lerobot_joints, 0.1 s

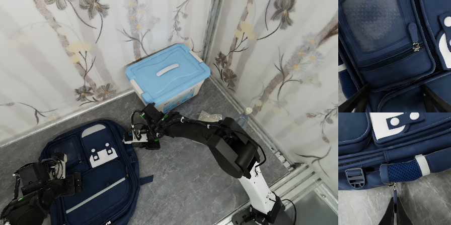R joints 22 131 94 -29 -29 -46, 443 -36 20, 14 58 -80, 96 -27 -2, 5. L joints -3 110 71 -25 6 15, 439 265 49, 42 -12 -90, -34 -94 -3, 85. Camera 145 -9 787, 44 -24 -87, -48 -88 0
{"right_j1.pos": 22.3, "right_j2.pos": 131.3, "right_j3.pos": 93.5, "right_j4.pos": -28.7, "right_j5.pos": -28.6, "right_j6.pos": -45.9, "right_grip.pos": 5, "left_j1.pos": -3.1, "left_j2.pos": 110.3, "left_j3.pos": 70.7, "left_j4.pos": -25.0, "left_j5.pos": 6.2, "left_j6.pos": 15.3, "left_grip.pos": 89}

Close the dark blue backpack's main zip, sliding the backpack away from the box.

{"right_j1.pos": 22.4, "right_j2.pos": 131.2, "right_j3.pos": 93.5, "right_j4.pos": -28.3, "right_j5.pos": -28.9, "right_j6.pos": -45.9, "right_grip.pos": 1, "left_j1.pos": -3.1, "left_j2.pos": 112.3, "left_j3.pos": 69.2, "left_j4.pos": -26.3, "left_j5.pos": 6.2, "left_j6.pos": 15.6, "left_grip.pos": 88}
